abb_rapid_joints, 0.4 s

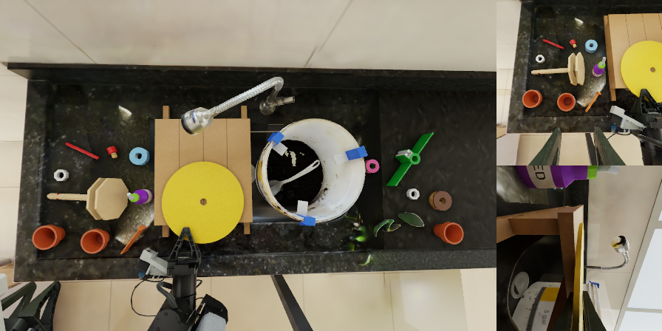R joints 63 144 57 78 63 -82, 343 107 75, 100 -1 -7, 7 -1 100, 10. L joints 22 67 61 -51 13 19, 289 307 261, 58 -1 -82, -1 -100 0, 37. Camera 459 -10 692, 8 -7 -99, -1 -100 6
T_ROB_R: MoveAbsJ [62.5,143.7,57.4,77.6,62.8,-81.9], vmax, fine, tool0;
T_ROB_R: g_MoveTo 10.3;
T_ROB_L: MoveAbsJ [22.4,67.3,61.2,-51.0,13.1,19.0], vmax, fine, tool0;
T_ROB_L: g_MoveTo 36.5;

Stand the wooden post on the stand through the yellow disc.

T_ROB_R: MoveAbsJ [62.6,133.4,53.9,71.8,62.7,-82.3], vmax, fine, tool0;
T_ROB_R: g_MoveTo 0.0;
T_ROB_L: g_MoveTo 36.8;
